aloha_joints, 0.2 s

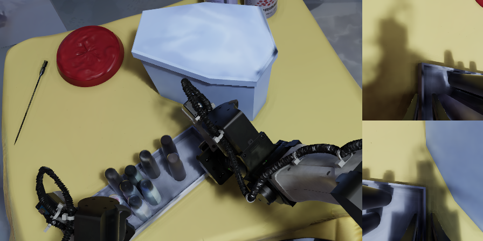R joints 34 100 39 13 2 1, 336 -12 20, 59 34 -73, 53 -85 2, 19. L joints -20 56 14 -13 -17 -53, 232 201 27, 61 10 -78, 53 -79 31, 19. Camera -7 0 860, 43 3 -90, -19 -97 -13
[-0.342, 0.984, 0.243, -0.222, -0.302, -0.934, 0.20, 0.591, 1.741, 0.681, 0.231, 0.041, 0.016, 0.20]

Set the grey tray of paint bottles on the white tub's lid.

[-0.329, 0.963, 0.232, -0.232, -0.294, -0.922, 0.18, 0.591, 1.741, 0.682, 0.230, 0.041, 0.016, 0.16]
